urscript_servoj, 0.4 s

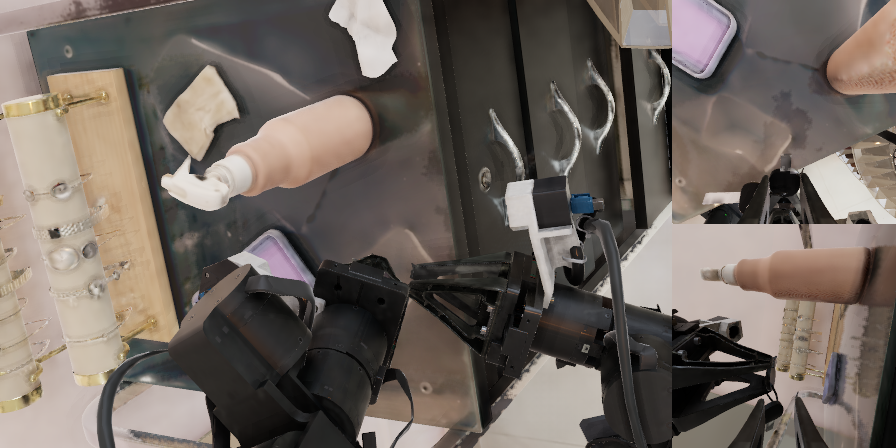R joints 64 125 71 73 18 84, 304 273 936, 67 68 31, 22 22 -95, 19. L joints 5 98 116 -93 -11 -37, 328 295 968, 23 23 -94, 70 -71 0, 20. Camera 421 -149 1543, -6 62 -79, -45 -72 -53
servoj([1.1180, 2.1771, 1.2317, 1.2696, 0.3091, 1.4653]) # right
rq_move(202) # right
servoj([0.0948, 1.7150, 2.0234, -1.6268, -0.1989, -0.6493]) # left
rq_move(200) # left

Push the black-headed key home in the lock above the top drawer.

rq_move(206) # right
servoj([0.0715, 1.6667, 1.9060, -1.5785, -0.2056, -0.6759]) # left
rq_move(216) # left
